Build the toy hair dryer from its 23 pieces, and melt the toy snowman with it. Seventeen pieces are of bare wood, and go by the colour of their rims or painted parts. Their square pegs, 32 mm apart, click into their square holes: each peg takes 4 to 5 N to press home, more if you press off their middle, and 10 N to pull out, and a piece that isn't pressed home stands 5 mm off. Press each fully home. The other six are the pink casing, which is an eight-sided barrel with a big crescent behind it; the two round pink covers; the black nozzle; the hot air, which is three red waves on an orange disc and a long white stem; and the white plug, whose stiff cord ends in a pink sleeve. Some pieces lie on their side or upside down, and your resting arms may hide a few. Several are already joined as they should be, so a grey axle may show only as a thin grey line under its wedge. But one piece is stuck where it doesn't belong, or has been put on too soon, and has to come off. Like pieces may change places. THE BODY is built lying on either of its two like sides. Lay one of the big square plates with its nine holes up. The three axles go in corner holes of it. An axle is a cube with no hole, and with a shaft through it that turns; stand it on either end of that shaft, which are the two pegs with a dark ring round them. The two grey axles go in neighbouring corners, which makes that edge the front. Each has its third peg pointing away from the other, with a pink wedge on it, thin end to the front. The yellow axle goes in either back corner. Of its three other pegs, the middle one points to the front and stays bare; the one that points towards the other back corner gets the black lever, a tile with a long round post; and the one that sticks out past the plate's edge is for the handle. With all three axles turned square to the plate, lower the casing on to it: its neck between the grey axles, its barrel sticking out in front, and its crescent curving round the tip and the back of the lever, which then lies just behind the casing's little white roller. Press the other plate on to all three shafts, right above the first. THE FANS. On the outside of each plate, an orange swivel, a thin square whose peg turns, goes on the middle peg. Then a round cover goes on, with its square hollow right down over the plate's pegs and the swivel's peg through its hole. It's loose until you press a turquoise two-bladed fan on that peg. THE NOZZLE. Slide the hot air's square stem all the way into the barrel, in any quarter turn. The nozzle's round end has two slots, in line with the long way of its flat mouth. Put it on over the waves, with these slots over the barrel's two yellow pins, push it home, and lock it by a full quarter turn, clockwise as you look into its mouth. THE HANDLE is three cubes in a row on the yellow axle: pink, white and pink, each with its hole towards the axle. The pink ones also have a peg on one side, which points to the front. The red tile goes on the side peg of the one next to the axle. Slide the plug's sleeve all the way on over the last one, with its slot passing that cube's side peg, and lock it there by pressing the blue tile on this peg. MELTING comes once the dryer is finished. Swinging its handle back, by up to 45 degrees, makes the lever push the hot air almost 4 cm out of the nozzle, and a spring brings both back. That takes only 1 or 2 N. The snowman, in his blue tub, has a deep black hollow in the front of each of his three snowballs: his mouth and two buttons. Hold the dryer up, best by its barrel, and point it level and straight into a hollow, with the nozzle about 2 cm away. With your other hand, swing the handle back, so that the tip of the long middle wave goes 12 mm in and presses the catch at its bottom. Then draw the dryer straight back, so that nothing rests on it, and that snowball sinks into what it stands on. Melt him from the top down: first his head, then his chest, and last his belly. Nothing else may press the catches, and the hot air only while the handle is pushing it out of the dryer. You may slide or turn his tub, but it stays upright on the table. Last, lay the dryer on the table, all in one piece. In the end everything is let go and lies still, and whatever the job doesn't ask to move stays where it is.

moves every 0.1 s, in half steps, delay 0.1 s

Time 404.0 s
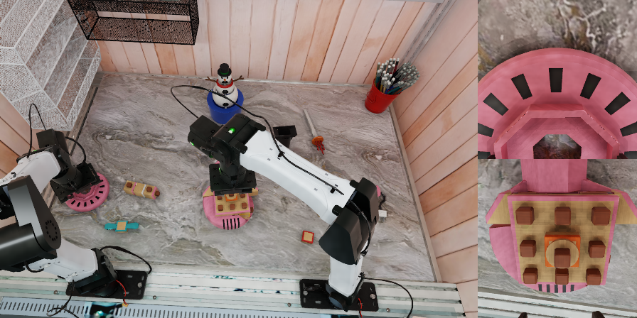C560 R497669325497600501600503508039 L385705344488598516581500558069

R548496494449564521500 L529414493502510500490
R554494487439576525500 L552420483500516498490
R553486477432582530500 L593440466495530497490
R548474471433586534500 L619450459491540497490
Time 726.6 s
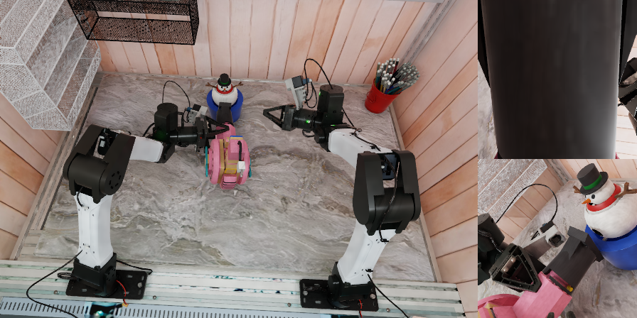C560 R521663385411524538544562564007 L494687383597518517517402504060

R473440424480476487500 L502494502
R474440419480478487500 L502494502
R457454426480476487500 L502496502
R438470438480476487500 L502496502
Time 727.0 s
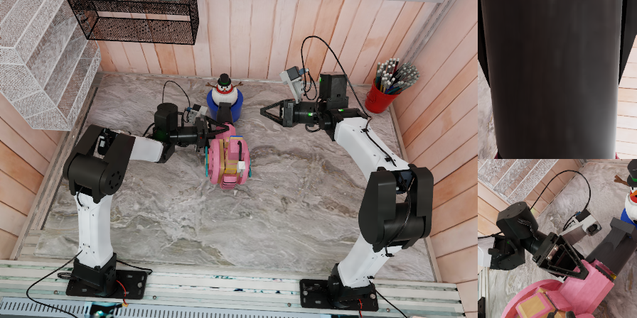C560 R517650375409532528542564565007 L494687383597518517517402504060

R426484448480476487500 L502494502
R425494454477478486500 L502494502
R433530467482486489500 L502494502
R439566478484494491500 L502496502
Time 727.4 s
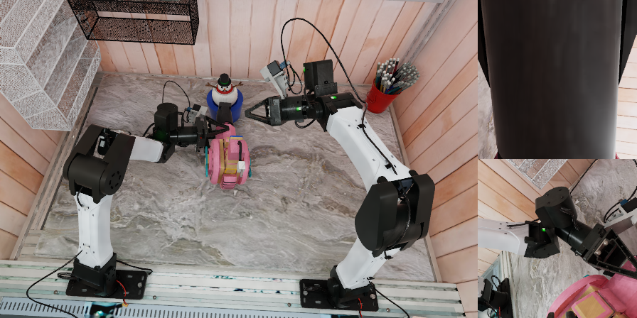C560 R504642367408536514536565567007 L494687383597518517517402504060

R464574490486500492500 L502496502
R481552505491502493500 L502496502
R493518517 L502496502
R495510519 L502496502
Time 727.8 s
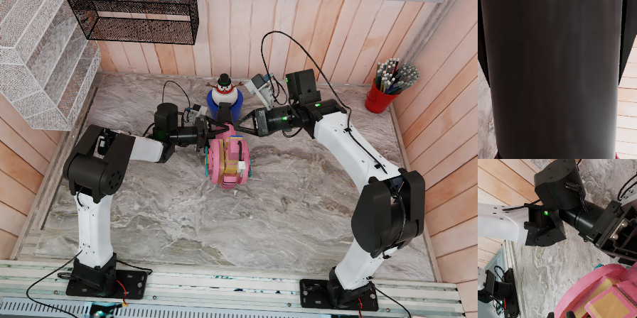C560 R500651363409540510537568563007 L494687383597518517517402504060

R497510519 L502494502
R497510517 L502494502
R497510517 L502494502
R497510517 L502496502
R497510517 L502496502
R497510517 L502496502
R497510517 L502496502
R496510515 L502496502
R496510513 L502496502
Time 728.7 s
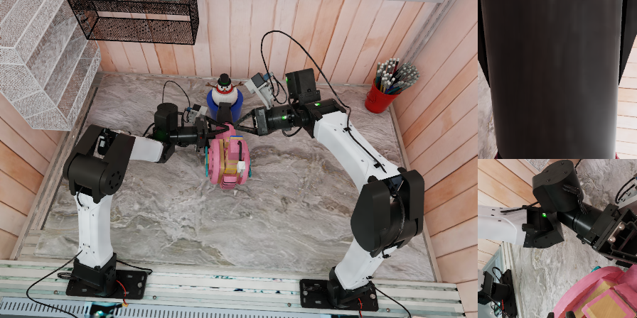C560 R500651365409540511537568564007 L494687383597518517517402504060

R497506507 L502496500
R499502504
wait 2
R502504489 L502496502
R508506476502498502500 L506494501
